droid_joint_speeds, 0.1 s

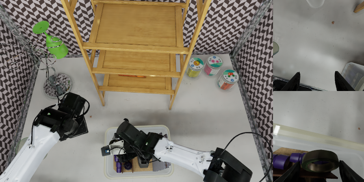R joints 57 100 62 -16 -14 -46, 202 82 80, 10 60 -79, 94 21 28, 70. L joints -21 79 70 -72 -10 -38, 255 243 161, 19 10 -98, 32 -95 -4, 60. Camera 15 -3 941, 47 0 -88, -2 -100 -1

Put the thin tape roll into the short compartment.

[-0.10, -0.36, 0.16, -0.74, 0.05, -0.14, 0.26, 0.00, 0.00, 0.00, 0.00, 0.00, 0.00, 0.37]
